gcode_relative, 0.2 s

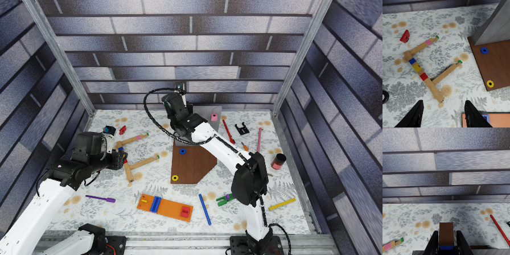R 489 -10 305, 93 0 -36, -1 -100 -1, 25. L 279 229 231, 67 -19 -71, -23 -97 4, 53. Camera -122 -53 875, 64 0 -77, 0 -100 0

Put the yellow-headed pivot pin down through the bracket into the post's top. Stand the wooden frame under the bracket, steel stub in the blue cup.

T1 G91 G1 X-6.8 Y-0.9 Z2.0 A0.0 B0.0 C0.0 S23.7
T2 G91 G1 X16.8 Y8.3 Z-29.5 A0.5 B11.9 C5.6 S54.0
